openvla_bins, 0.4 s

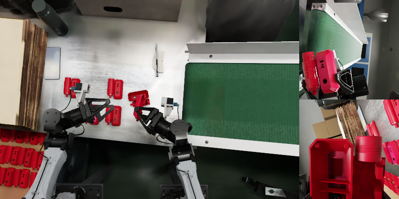R -40 52 885, -83 -47 29, 6 44 90, 71. L -144 20 832, 93 -35 8, 0 -23 -97, 94. Camera 1083, -1 -12 -99

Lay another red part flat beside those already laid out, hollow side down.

134 139 113 136 113 116 160 137 143 129 120 135 142 254
